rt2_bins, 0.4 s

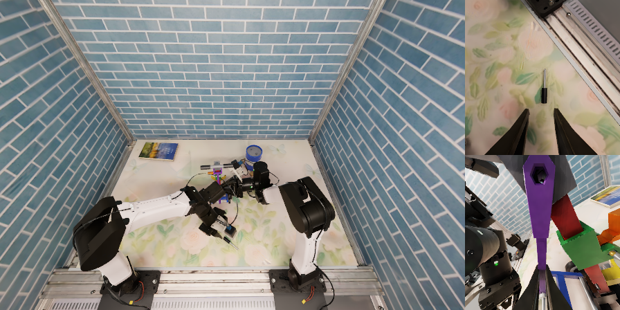R 311 -16 143, -13 99 -5, 82 8 -56, 9. L 155 -28 65, -28 -46 -84, -82 57 -3, 36. Camera -53 -58 801, 64 -1 -77, -1 -100 1

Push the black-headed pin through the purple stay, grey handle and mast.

0 128 128 128 128 128 128 255 127 126 127 129 127 126 154
